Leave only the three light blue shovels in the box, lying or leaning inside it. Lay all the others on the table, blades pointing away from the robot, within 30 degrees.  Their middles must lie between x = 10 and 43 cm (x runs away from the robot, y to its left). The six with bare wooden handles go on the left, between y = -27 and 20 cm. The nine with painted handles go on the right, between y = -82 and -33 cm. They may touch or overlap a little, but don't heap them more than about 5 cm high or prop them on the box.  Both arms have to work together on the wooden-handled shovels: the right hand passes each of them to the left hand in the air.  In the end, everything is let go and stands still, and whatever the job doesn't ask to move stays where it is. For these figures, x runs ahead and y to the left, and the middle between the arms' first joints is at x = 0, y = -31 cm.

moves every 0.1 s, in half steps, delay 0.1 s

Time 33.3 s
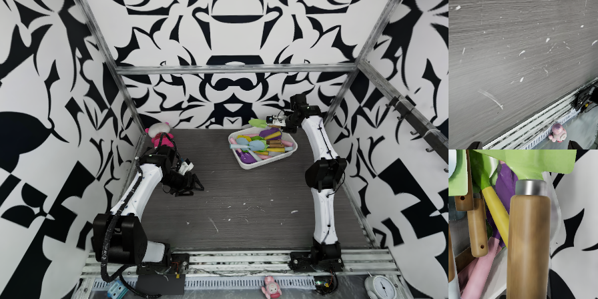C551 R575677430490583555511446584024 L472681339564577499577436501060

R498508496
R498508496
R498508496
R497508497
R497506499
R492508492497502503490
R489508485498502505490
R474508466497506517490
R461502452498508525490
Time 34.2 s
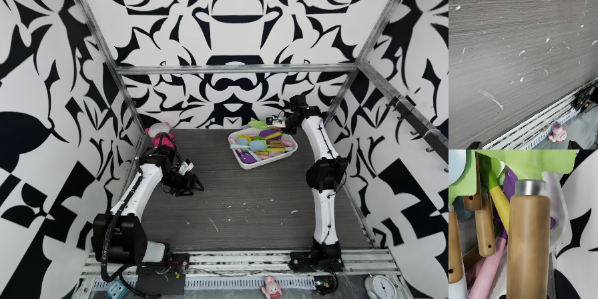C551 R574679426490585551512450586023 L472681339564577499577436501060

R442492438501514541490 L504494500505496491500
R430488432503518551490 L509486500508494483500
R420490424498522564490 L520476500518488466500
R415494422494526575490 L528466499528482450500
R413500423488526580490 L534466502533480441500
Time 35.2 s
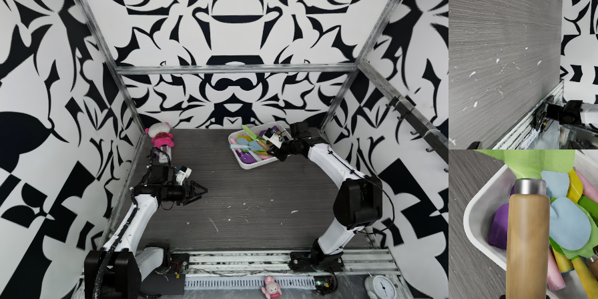C551 R550680390447572544557491582023 L479680336586546522547412498060

R419500422461514579490 L522464521528490465500
R421502421458512578490 L522464519527492468500
R420500419455510575490 L521466517526492469500
R420496419454506573490 L518466516526492471500
R421490415451502572490 L517464514527492473500
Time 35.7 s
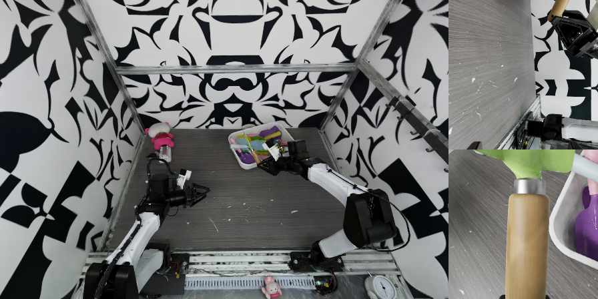C551 R537683372423555534559539571023 L482681338591527533530405493060

R422488412450500570490 L516462512530492474500
R423484410451498566490 L516462512529490476500
R423482410452496563490 L513466514526488480500
R426476413454494558490 L508466514523488483500
R429474414456494554490 L504466514522490486500
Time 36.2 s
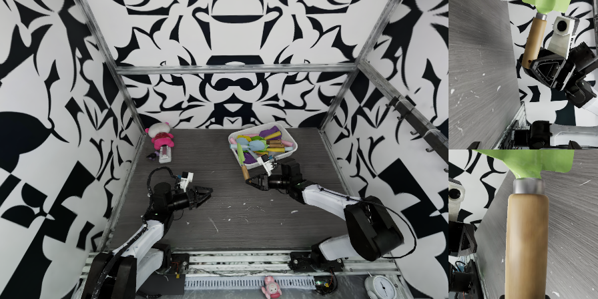C551 R520686349406530517535582546023 L486680338592511537517402487060

R432470416466494546490 L499470512520492491500
R436476419473496538490 L498474510516492493500
R453484444485502524490 L498478505514494496500
R470492467491508515490 L497486503510494498500
R488496497498512510490 L499490503510496498500
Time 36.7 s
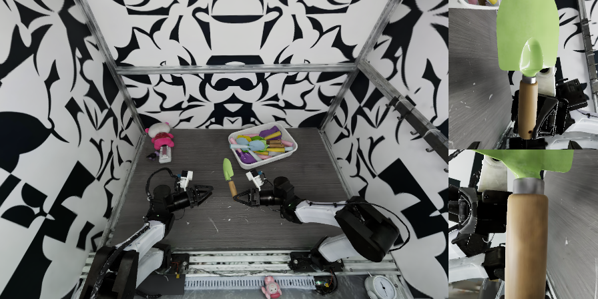C551 R508682332401514505515594531023 L486678339592507539514403483060

R500502509502512505490 L499490503510496498500
R505506511503510503490 L499490503508496499500
R506512508503508501490 L498490501508496499500
R505514506503506501490 L498490501508496499500
R504514505503506501490 L498492501508496499500
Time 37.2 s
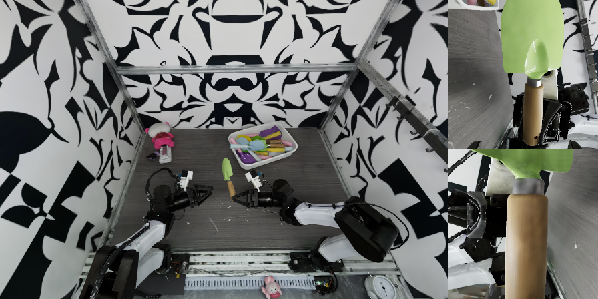C551 R506680331401512507513595530023 L486677339592506539514403482060

R504514505503506501490 L498490501508496499500
R504516505502506499490 L498490501508496499500
R504516505 L498492501508496499500
R505516502 L498490501508496499500
R505516502 L498492501508496499500
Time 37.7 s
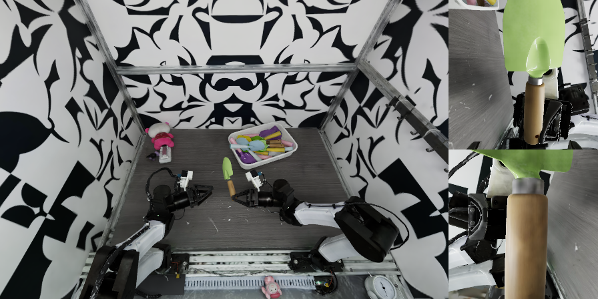C551 R506680332401511508513595530023 L486677339592506539514403482060

R505516502 L498490501508496499500
R505516502 L498492501508496499500
R505516502 L498492501508496499500
R503512503 L498492501508496499500
R502508504 L498492501508496499500
R499506503 L498492501508496499500
R499506503 L498490501505496498500
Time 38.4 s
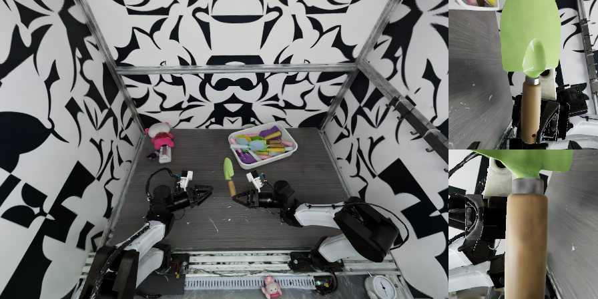C551 R507681332401511510514594530023 L486678339592506539514403482060

R499508503 L499490503505498498500
R498508501 L499492503
R498508501 L498496501
R498508501 L498498501
R500508500
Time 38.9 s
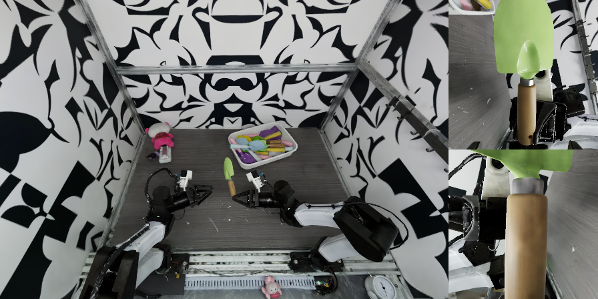C551 R507681332401511510514594530023 L486676339591504540514403479060

R500508500
R500508500
R500508500 L519504504498502501500
R498506501 L540506506498504501500
R498506501 L565506513497508503500
R500504500 L572496525501506502500
L570484534506502499500
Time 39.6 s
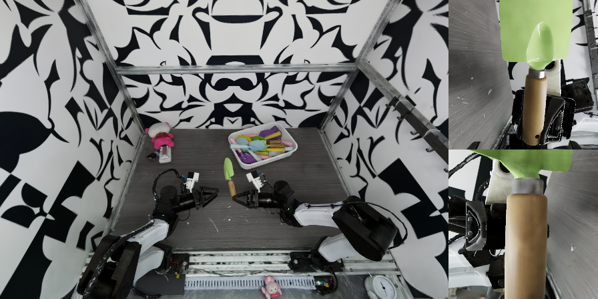C551 R507682332401511510514595530023 L493680337594508534514402484060

L548478533510498498500
L538478531510496498500
L533476529510494498500
L536478528507496497500
L533482525507496497500
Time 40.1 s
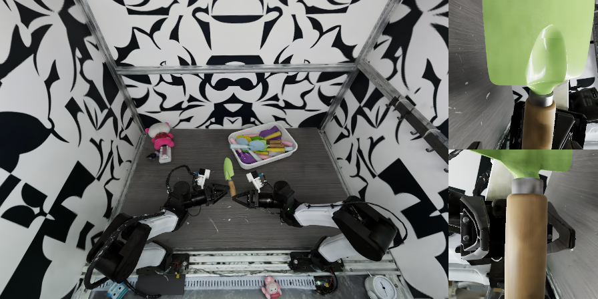C551 R507682332401511510514594530023 L504680341594509532515403482060

L526484524505496498500
L523482523505496498500
L522482521507496497500
L522484519505498498500
L522486519505498498500
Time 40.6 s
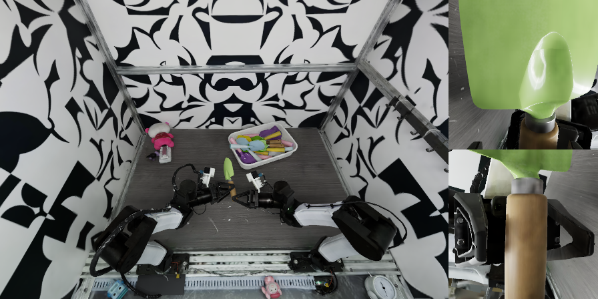C551 R507682332401511510514594530023 L508681343594509533515403482060

L519484518505498498500
L515482515505498496500
L510484513505498496500
L508484512505498496500
L507484510
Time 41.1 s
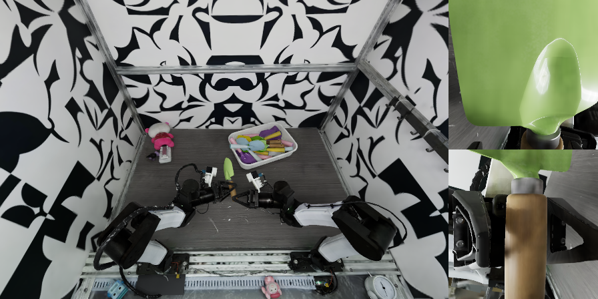C551 R507682332401511510514594530023 L510681344594509534515403482060

L507484510
L506486508
L506486508
L506486508
L506486508
L506486508
L506486508
L506486508
L506486508
L506488508
L505492506
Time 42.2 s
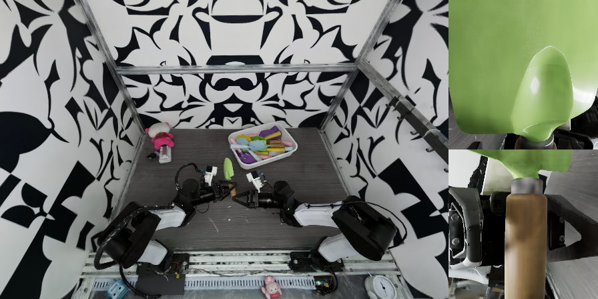C551 R507682332401511510514594530023 L510679344594507534514403481060

L503498503
hold
hold
L501502502500500500460
L499506503500500500460
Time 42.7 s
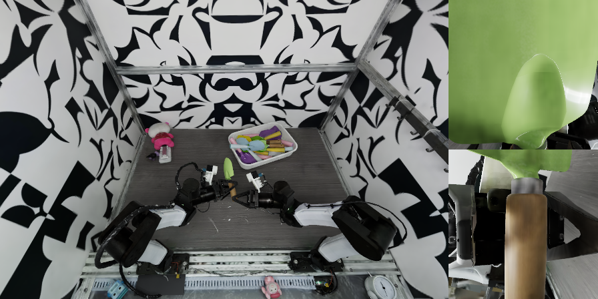C551 R507682332401511510514594530023 L511679345594507534514403480050

L499506503500500500460
L499506503499500503478
L498504501499500503479
R499496503 L498504501499500503479
R499496503 L498504501499500503479
L496504502
R499496503 L496504502
R499496503 L498504501
R499496503 L500504500
L500504500
L500504500
L498504501
L498504501
L500506500
L500506500
L500506500
L498504501
L498504501
L498506501
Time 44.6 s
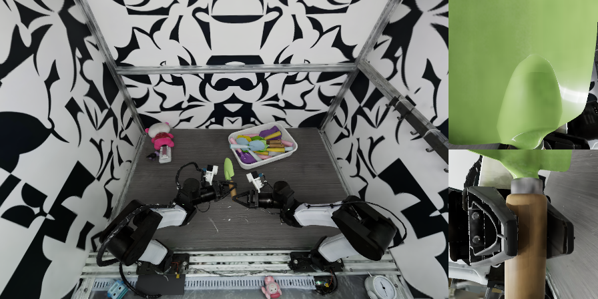C551 R507683332401512511515594530023 L511679345594506534514403479022

L499506498
L499506498
L499506498
L497506499
L497506499
L497506499
R500498500501500502521 L499506498
R500498500503500501521 L499506498
R500498500503500501518 L499506498
R502510495
R502512495
R502512495
R525508498
R548506499
R583504520507500490500 L484498494
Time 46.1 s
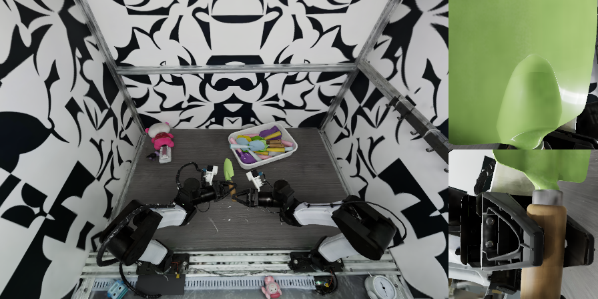C551 R507680333401510511513594532043 L511680345594508534515403481022

R610506536519502483500 L471496489501500502490
R605522554530500469500 L466498487498502510490
R582536562538498457500 L469500483493504518490
R559542568543494450500 L477518482487508530490
R550552568545492445500 L482532484481508537490
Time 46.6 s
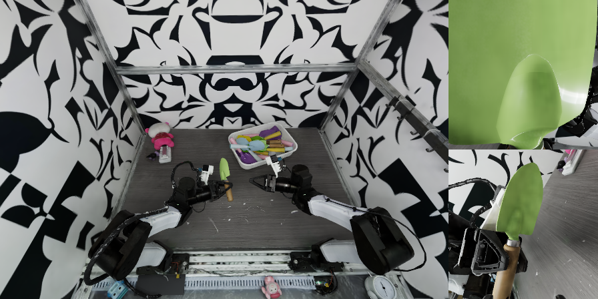C551 R526673351404514524525580554043 L506678344593512535520404481022

R549566566546492440500 L478540486479508542490
R551572565544492437500 L473548484478508543490
R554570561543492435500 L470552481475510548490
R556566561545492434500 L469552479474510551490
R558566557542490433500 L471556478471510559490
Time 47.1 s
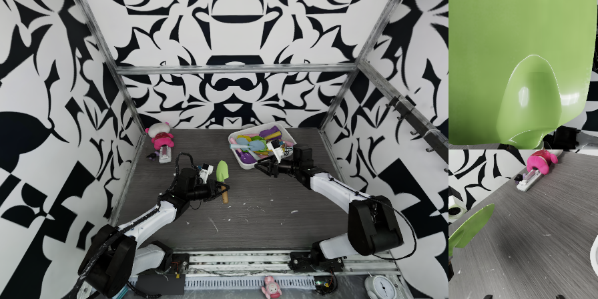C551 R535674373413535534546534582043 L502683343587541528545411490022

R559568555542488431500 L468566477468508567490
R562566556538484428500 L471582478464508575490
R564564555535482427500 L471592474462510581490
R566562554533480426500 L470594472460510583490
R567564551530480425500 L466592473463508584490
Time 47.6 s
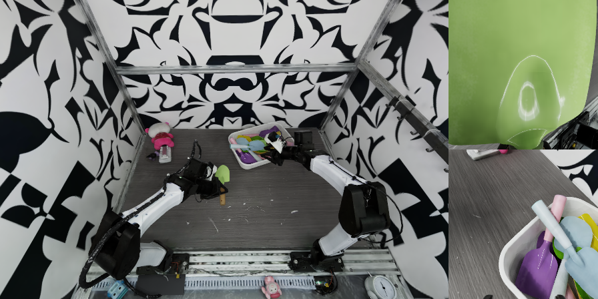C551 R545675391428552546543482588043 L500693342563576513577436499022

R568566549526476425500 L465590476466506581490
R570568550523476424500 L465590476468504576490
R574566553520474421500 L464580479476500554490
R576566552517472420500 L467568480483498536490
R578566557512470420500 L471550484491496519490
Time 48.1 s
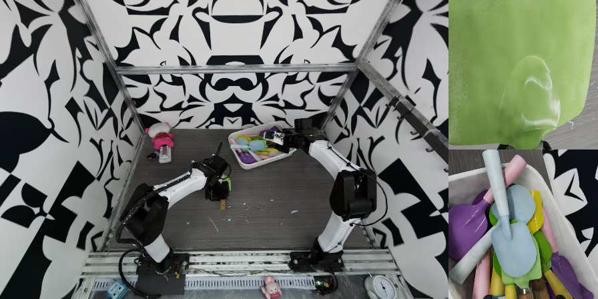C551 R555677407446563555518445581043 L499706341533595499595467502022

R583568557508468420500 L478546486493498514490
R589572563504468420500 L482540484491498510490
R595574565499468419500 L485532487492498508490
R587574553491472432500 L489524490492498508490
R577574540485478446500 L488522488492498508490
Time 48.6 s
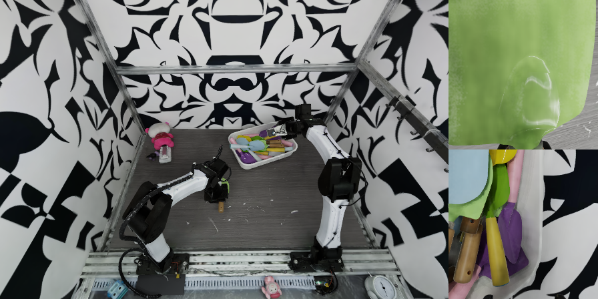C551 R569679429468571563474430566043 L497710340529596498596471502022

R556574508478486466500 L488522488492498508490
R538570487474492481500 L488520488492498508490
R521568469470496492500 L488520488492498508490
R510560469472500495500 L490520487492498508490
R507560466473502499500 L490520487492498506490
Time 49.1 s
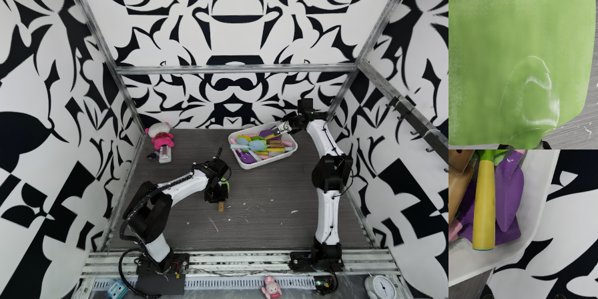C551 R578681437477574563456434562043 L497710341529596498596471502022

R505560467473502499500 L490520487492498506490
R505560467476502500500 L490520487492498506490
R505560467476502500500 L487520486492498508490
R504560470476502500500 L487520486492498508490
R504560470476502500500 L488518488492498508490
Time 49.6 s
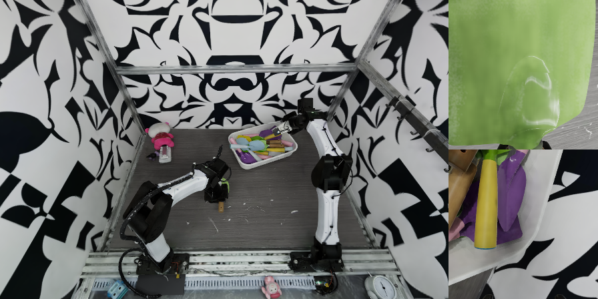C551 R578681437477575562455435562043 L497710341529596498596472502022

R504560470476504500500 L490518487492498506490
R504560470476504500500 L490516487492498506490
R504560470476504500500 L490516487494498505490
R503560468477502502500 L490514487494498505490
R503558468477502502500 L490514487494498505490
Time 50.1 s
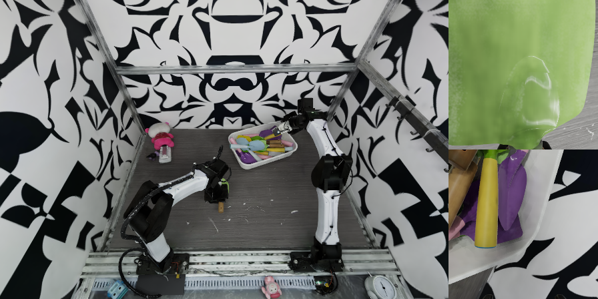C551 R578681437478575562455435562043 L497711340528596498596472502022

R501558469477502502500 L491514489494498505490
R502554471477502502500 L491514489494498505490
R502554471477502502500 L491514489494498505490
R502554471477502502500 L491512489494498505490
R502554471477502502500 L491514489494498505490
R502554471477502502500 L491512489494498505490
R503552472478502501500 L491512489495498504490
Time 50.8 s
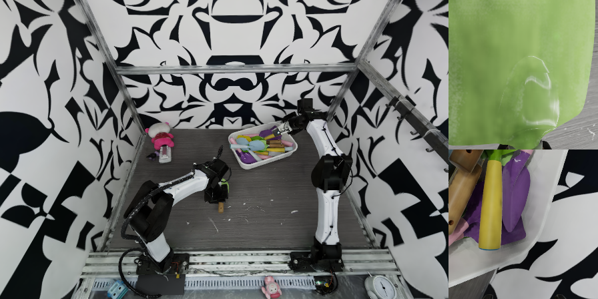C551 R578683436478577560455437564043 L497711340528596498596472502022

R503542477483502501500 L491510489495498504490
R502530484487502501500 L491510489495498504490
R502522486490502502500 L492508492495498504490
R501520488492502501500 L494508492495498504490
R502518490492502501500 L494508492495498504490
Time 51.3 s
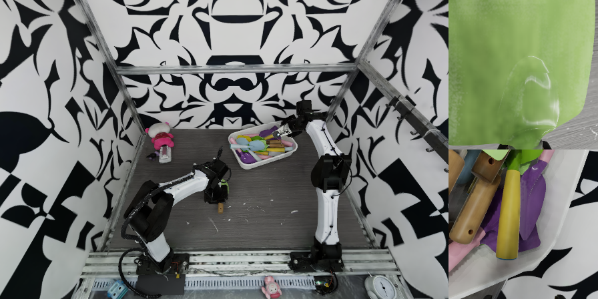C551 R578686434478579557455440566043 L496712340527596497596473503022

R502518490492502501500 L494508492495498504490
R502534499493506503500 L494516492495498504490
R500548509494508505500 L494524492495498504490
R494568525494512507500 L495536494
R490578533495514509500 L496540495
